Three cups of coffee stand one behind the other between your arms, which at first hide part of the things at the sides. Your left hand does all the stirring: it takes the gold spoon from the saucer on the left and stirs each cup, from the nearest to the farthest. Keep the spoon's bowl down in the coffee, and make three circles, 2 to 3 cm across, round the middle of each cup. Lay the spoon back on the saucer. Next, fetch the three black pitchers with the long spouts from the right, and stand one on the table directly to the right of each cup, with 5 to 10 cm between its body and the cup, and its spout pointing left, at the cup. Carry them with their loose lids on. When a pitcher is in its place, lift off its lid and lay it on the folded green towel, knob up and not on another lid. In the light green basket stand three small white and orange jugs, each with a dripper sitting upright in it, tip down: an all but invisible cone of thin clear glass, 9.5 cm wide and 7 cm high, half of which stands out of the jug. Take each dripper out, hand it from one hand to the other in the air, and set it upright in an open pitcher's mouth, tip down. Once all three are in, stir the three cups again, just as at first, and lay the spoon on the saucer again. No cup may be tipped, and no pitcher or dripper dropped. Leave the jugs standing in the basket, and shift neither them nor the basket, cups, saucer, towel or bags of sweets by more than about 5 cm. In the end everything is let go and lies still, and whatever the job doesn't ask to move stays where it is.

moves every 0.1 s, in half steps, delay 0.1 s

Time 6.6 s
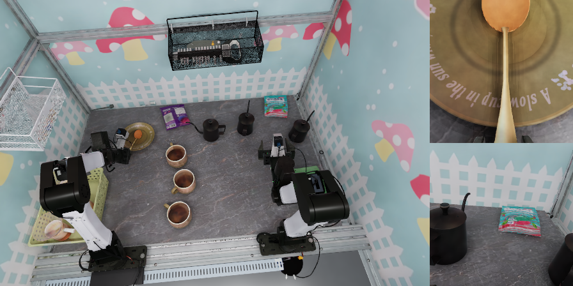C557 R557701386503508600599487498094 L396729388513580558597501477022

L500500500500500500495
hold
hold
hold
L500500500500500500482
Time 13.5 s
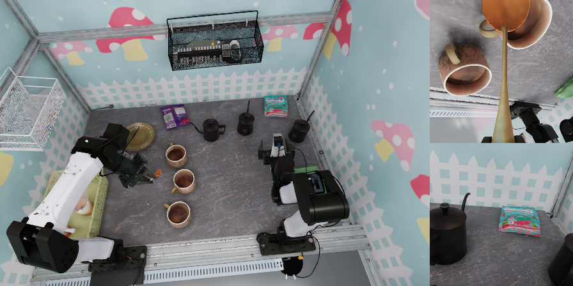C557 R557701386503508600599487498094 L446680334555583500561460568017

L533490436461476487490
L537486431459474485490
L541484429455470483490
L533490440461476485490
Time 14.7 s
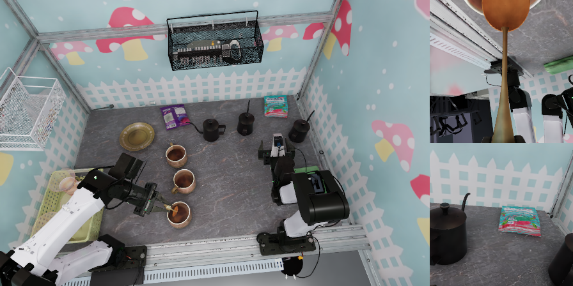C557 R557701386503508600599487498094 L461687312574566488531482593017

L506538502494496498490
L502536498494498500490
L500532496494498500490
L500530496492498501490
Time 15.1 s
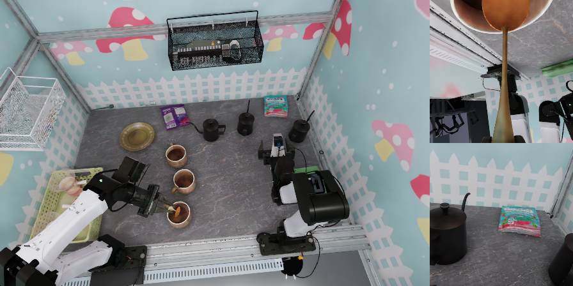C557 R557701386503508600599487498094 L461691313575565489530481593017

L500530494492498501490
L498530494492498501490
L499532492492498501490
L499528492490498501490
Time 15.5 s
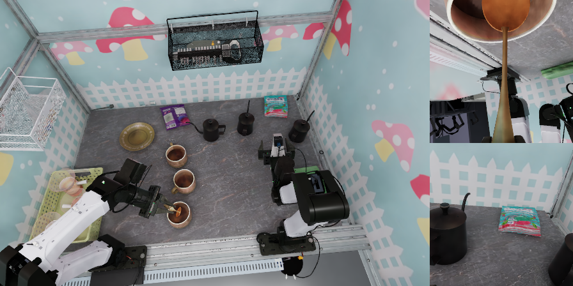C557 R557701386503508600599487498094 L461694313575565490530480593017

L499520492490498501490
L499516492490498501490
L497514492490498503490
L497514490490498503490
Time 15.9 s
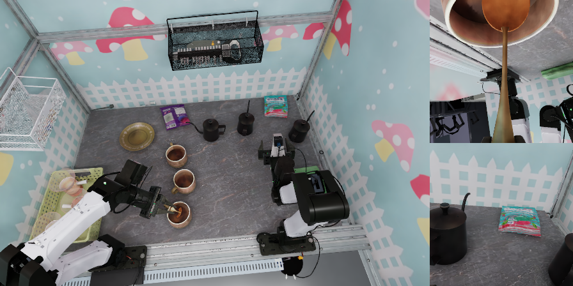C557 R557701386503508600599487498094 L462695314576565490530479593017

L497514490490498503490
L497514490490498503490
L496508494492498501490
L498504496
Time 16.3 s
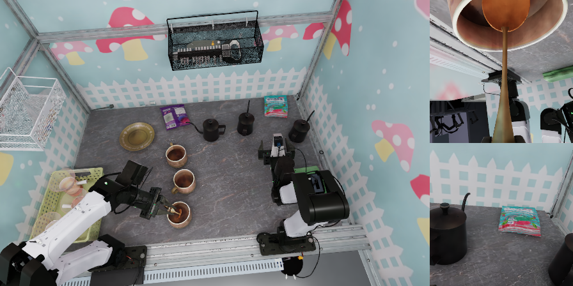C557 R557701386503508600599487498094 L461696313575565488530482594017

hold
hold
hold
hold
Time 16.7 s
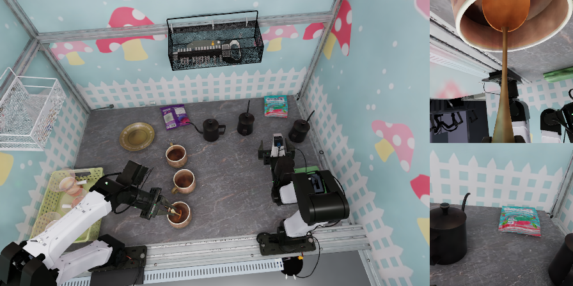C557 R557701386503508600599487498094 L461697313575565487530484594017

L492510499
L486518499
L489516511
L494508526
L512500527506502500490
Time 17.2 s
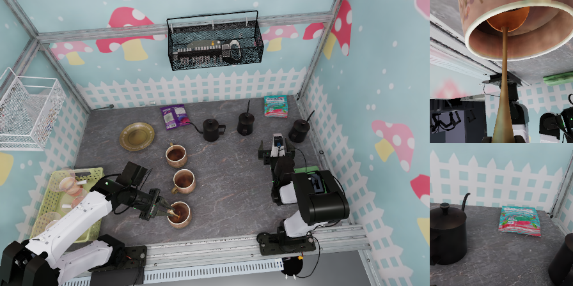C557 R557701386503508600599487498094 L460699313575564486529487595017

L522496526508502501490
L529496514510502501490
L534498507508500503490
L524498496508498503490
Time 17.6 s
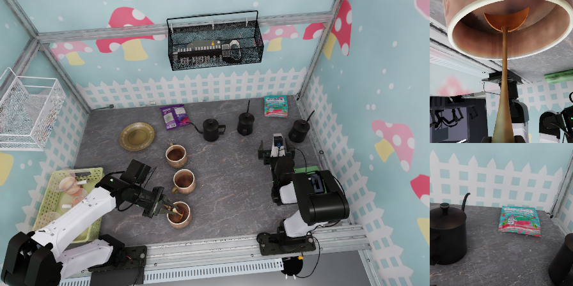C557 R557701386503508600599487498094 L464699313576564484531487594017

L515498487508494503490
L495498486508494503490
L483498485508494503490
L470500498506494504490
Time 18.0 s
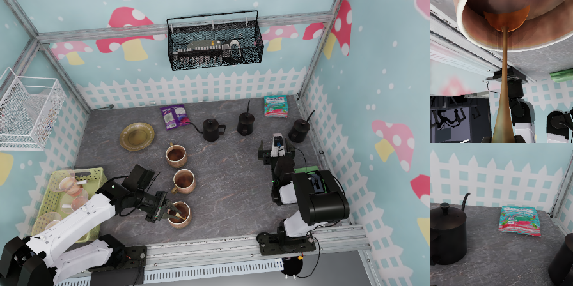C557 R557701386503508600599487498094 L465698310576563485531485594017

L464504501504496504490
L463504515504498504490
L470502522506502502490
L486498527506506500490
